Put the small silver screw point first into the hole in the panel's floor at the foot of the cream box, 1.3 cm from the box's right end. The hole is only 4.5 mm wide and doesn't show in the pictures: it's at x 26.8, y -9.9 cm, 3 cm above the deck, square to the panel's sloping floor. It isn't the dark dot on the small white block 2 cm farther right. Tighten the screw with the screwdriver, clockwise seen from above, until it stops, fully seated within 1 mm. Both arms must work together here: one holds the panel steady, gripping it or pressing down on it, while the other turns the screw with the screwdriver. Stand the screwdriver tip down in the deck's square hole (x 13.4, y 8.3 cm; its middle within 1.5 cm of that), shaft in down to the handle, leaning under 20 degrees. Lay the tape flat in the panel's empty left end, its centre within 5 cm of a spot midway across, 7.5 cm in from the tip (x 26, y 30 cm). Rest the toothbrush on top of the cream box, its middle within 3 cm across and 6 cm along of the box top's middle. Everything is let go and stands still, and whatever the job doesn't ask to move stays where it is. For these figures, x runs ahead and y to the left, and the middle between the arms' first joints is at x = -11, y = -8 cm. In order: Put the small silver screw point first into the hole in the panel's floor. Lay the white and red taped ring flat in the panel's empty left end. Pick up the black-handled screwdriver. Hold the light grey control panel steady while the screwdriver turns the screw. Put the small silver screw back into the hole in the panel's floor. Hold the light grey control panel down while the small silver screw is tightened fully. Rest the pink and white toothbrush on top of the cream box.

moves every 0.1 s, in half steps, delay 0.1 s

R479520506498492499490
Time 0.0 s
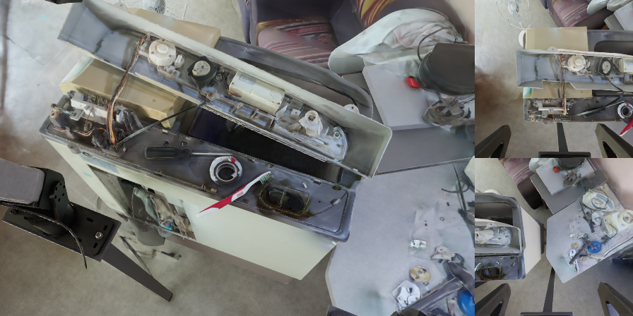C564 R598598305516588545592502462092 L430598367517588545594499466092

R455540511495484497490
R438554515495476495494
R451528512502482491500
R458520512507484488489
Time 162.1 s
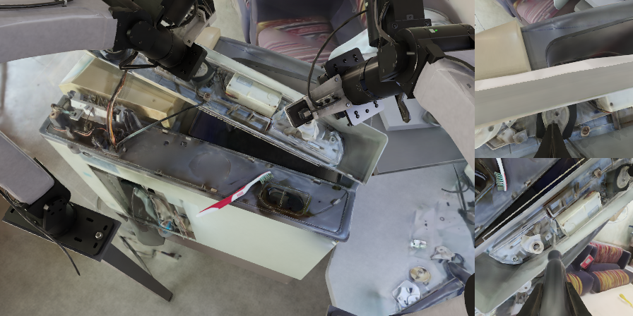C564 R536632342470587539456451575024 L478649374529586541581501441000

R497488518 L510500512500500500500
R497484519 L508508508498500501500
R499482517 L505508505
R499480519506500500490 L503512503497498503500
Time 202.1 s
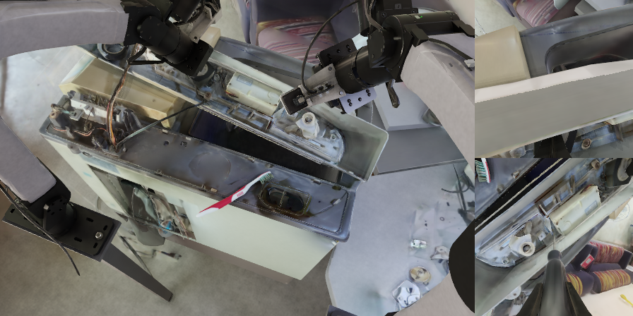C564 R535635348470588538456452576024 L480651377529587541581500442000

R494498510 L491518490495500505500
R492496515507498502490 L491518490495500505500
R490494517507498502490 L491518490495500504500
R490494517509498502490 L493518490495500504500
R489496520507498502490 L493518490495500505500
R489496520507498502490 L493518490495500505500
R489498520507498502490 L491518490495500505500
R487500520507498502490 L491518490495500504500
R487500520507498502490 L493518490495500504500
R487502520506498500490 L493518490495500505500
R487502520504498501490 L493518490495500505500
R487502520504498501490 L493518490495500505500
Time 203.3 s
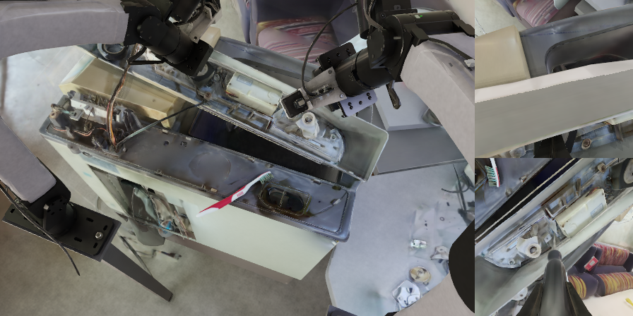C564 R535635347470589535455454577024 L480651377529587541581500442000

R489502520506498500490 L493518490495500504500
R490506517 L491518490495500505500
R492506515 L491518490495500505500
R496504514 L491518490495500505500
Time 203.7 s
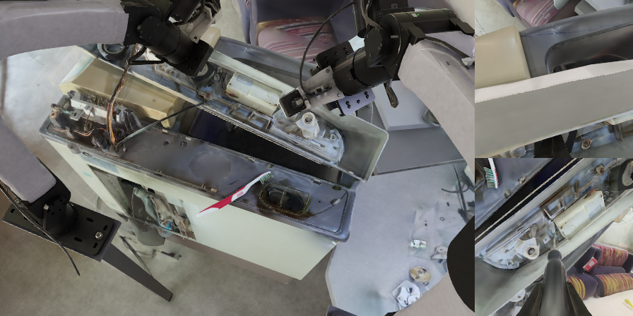C564 R534635347470589535455455577024 L480651377529587541581500442000

R497502513 L493518490495500505500
R497502513 L493518490495500505500
R498502509 L493518490495500505500
R500502506 L491518490495500505500
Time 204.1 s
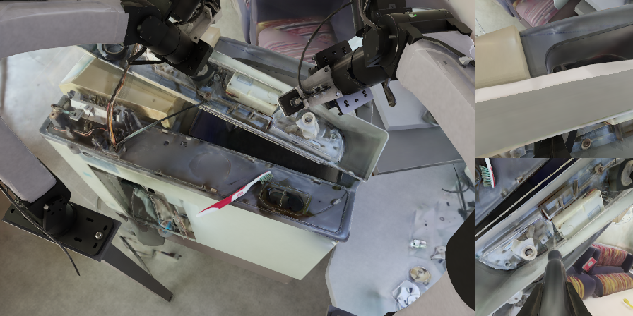C564 R534636348470588536455454576024 L480651377529587541581500442000

L491518490495500505500
L493518490495500504500
L493518490495500504500
L491518490495500505500
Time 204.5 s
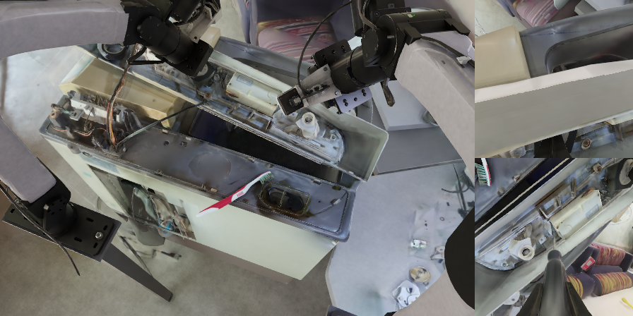C564 R534636349470588537455453576024 L480651377529587541581500442000

L491518490495500505500
L493518490495500505500
R501498498 L491518490495500505500
R501496498 L491518490495500505500
R501494498 L491518490495500505500
R501492498 L493518490495500504500
R501490496 L493518490495500504500
R501486496 L493518490495500505500
R503484495 L493518490495500505500
R503482495 L491518490495500505500
R503480495 L491518490495500505500
R503478495 L491518490495500505500
R502478493 L491518490495500504500
R503480489501502498490 L491518490495500504500
R503482487 L493518490495500505500
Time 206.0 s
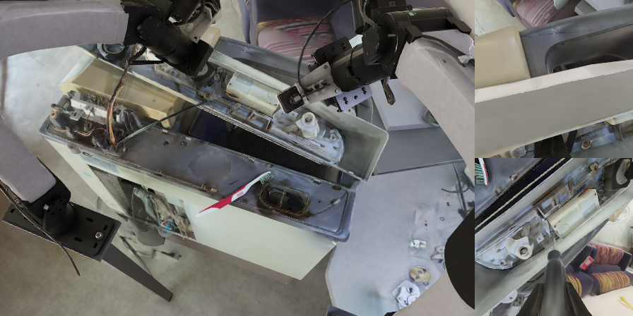C564 R534635350470587538455452575024 L480651377529587541581500442000

R504482486503504497490 L493518490495500505500
R504480484505504496490 L491518490495500505500
R506478484507506496490 L491518490495500505500
R506478486509506495490 L493518490495500505500
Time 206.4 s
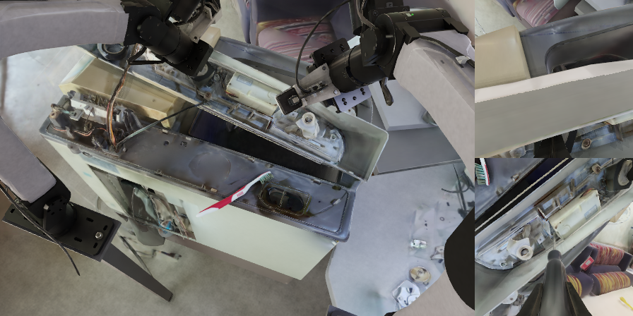C564 R533636349470588537454453575024 L480651377529587541581500442000

R507474490511508495490 L493516490495500504500
R508476492511508495490 L491518490495500505500
R509476493513510496490 L493518490495500505500
R509476495513510496490 L491518490495500505500
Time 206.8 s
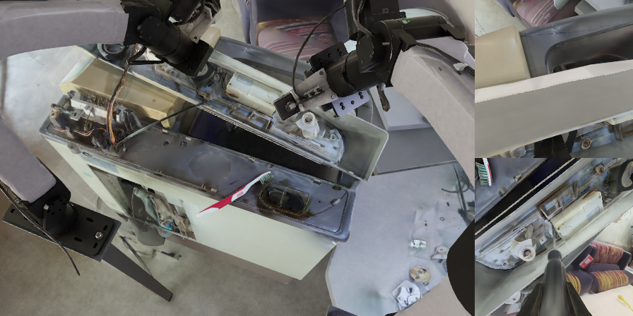C564 R533636348472588538453453574024 L480651377529587541581500442000

R509476495513510496490 L491518490495500505500
R510478497513510496490 L493518490495500505500
R510478497513510496490 L493518490495500505500
R510476497512510497490 L491518490495500505500
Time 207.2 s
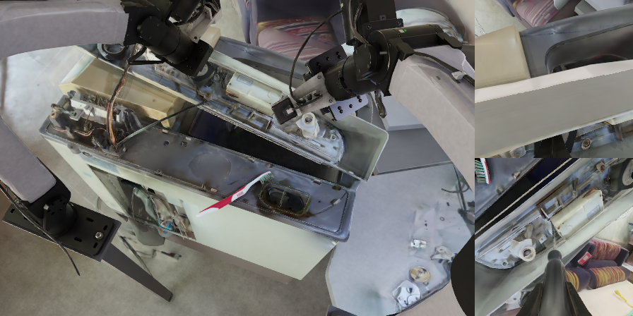C564 R533636347474587542453451573024 L480651377529587541581500442000

R510476499510508497490 L491518490495500505500
R512476499508508498490 L491516490495500505500
R512476497508508500490 L493518490495500504500
R508478498506506500490 L491518490495500504500
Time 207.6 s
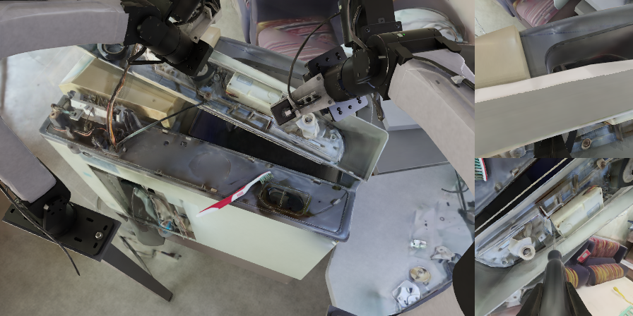C564 R533636348476587544454450573024 L480651377529587541581500442000

R506484498504504501490 L491518490495500505500
R502494501 L493518490495500505500
L493518490495500505500
L491518490495500505500
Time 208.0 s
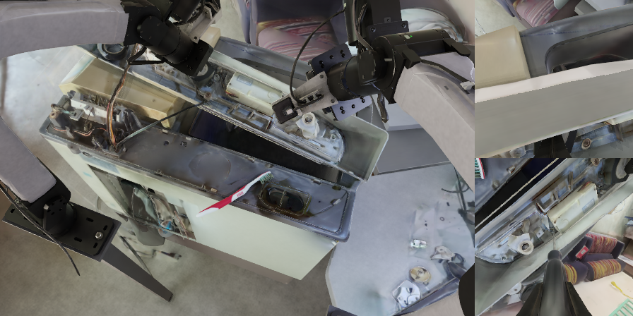C564 R534633347477585547455448573024 L480651377529587541581500442000

L491518490495500505500
L491518490495500505500
L493518490495500505500
L491518490495500504500
L491518490495500504500
R499502502 L493518490495500505500
R497502505 L493518490495500505500
R497502505 L491518490495500505500
R496504507 L491518490495500505500
R496504507 L493518490495500505500
R494504510 L493518490495500504500
R493506510 L491518490495500505500
R493506510498498499490 L493518490495500505500
R493508510 L491518490495500505500
R493510512 L491518490495500505500
R491510513 L491518490495500505500
R491512513 L491518490495500505500
R490510515 L491518490495500505500
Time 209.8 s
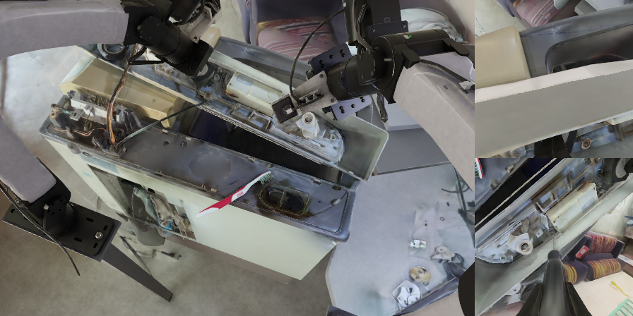C564 R534634347477585547455448573024 L480651377529587541581500442000

R490508515 L493518490495500504500
R491508513 L491518490495500505500
R491506513 L491518490495500505500
R491504513 L491518490495500505500
